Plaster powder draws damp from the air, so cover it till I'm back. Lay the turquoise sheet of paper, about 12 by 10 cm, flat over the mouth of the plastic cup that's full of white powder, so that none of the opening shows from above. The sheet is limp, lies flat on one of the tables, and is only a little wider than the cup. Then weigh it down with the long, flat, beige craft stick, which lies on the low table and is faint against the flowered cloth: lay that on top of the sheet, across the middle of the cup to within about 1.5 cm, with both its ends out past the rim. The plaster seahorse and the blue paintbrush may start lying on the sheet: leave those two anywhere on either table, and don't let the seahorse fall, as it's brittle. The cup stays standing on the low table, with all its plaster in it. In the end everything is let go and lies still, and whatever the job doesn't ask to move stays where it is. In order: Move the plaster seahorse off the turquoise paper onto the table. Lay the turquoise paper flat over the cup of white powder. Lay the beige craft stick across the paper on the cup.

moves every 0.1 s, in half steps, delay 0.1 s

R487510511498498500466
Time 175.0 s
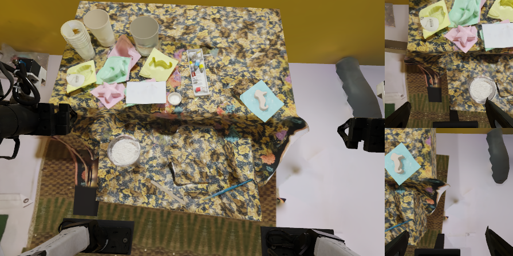C570 R595629297502589546600499498092 L417631305504589546600497497092

R473520524498498500466
R445544551494496500484
R424566571490496501500
R411582584484496501500
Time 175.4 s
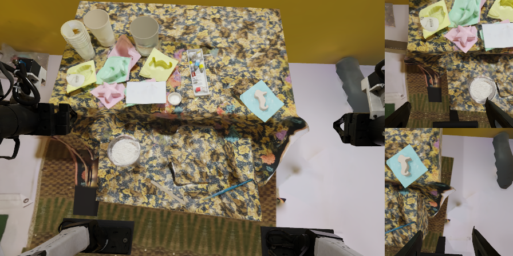C570 R588632303499589546600499504058 L417631305504589546600497497092

R407588586484500501500
R407586588486500499500
R405586588486500499500
R409580588488500499500
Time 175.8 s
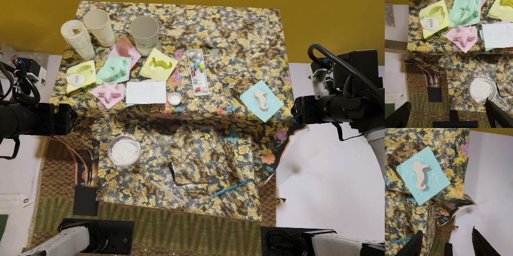C570 R570648319495593537599500512058 L417631305504589546600497497092

R409564592494500498500
R428536576500500500500
R447520559
R474500538506504502500
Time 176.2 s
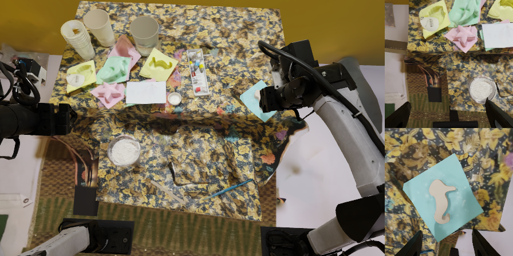C570 R556662331495596529599500515058 L417631305504589546600497497092

R487486525508504502500
R493482518508504500500
R495484516506502500500
R495486514506502500500
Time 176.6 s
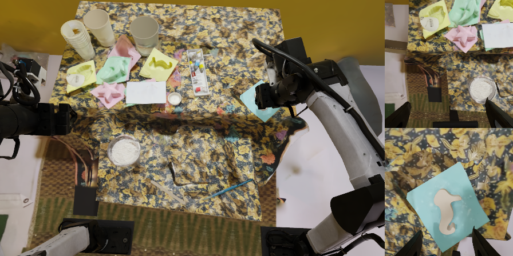C570 R554662333495595529599501515058 L417631305504589546600497497092

R495490512
R496494506
R496496506
R498498504
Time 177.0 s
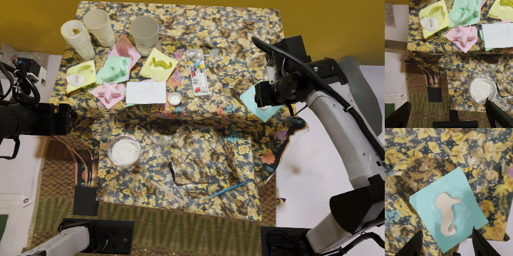C570 R554661334495595531599500514058 L417631305504589546600497497092

hold
hold
hold
R498510502500498500500
R498520504500494500500
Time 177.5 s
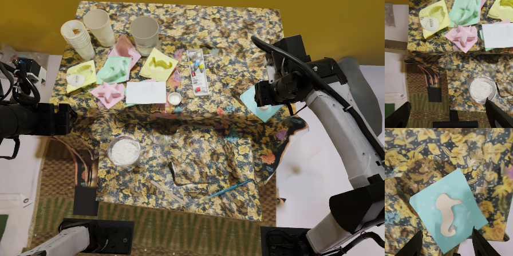C570 R554661335496595532599500514058 L417631305504589546600497497092

R498542502498490500500
R500564494494488498500
R501568484490488497500
R503554480488490499500
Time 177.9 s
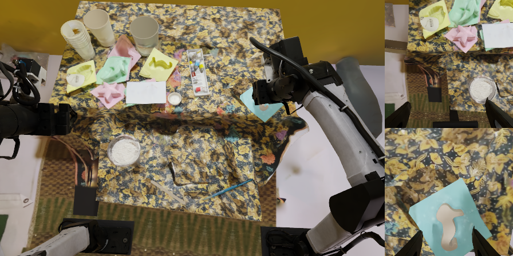C570 R553665338494593536599500516058 L417631305504589546600497497092

R503536482490492501500
R503528484492494500500
R503526484492494500500
R503524482492496500500
